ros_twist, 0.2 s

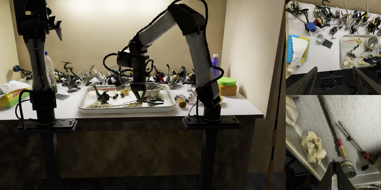R 195 -46 41, 1 -3 -100, 97 -24 2, 11. L 270 339 296, 42 -15 -89, 0 -99 17, 86. Camera -938 -5 470, 94 -4 -34, -5 -100 0

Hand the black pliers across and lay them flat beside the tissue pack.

right_twist: {linear: {x: 0.020, y: 0.023, z: 0.147}, angular: {x: 0.47, y: -0.04, z: -0.10}}
right_gripper: {position: 0.000}
left_twist: {linear: {x: -0.017, y: -0.054, z: -0.006}, angular: {x: -0.40, y: -0.09, z: -0.17}}
left_gripper: {position: 0.085}
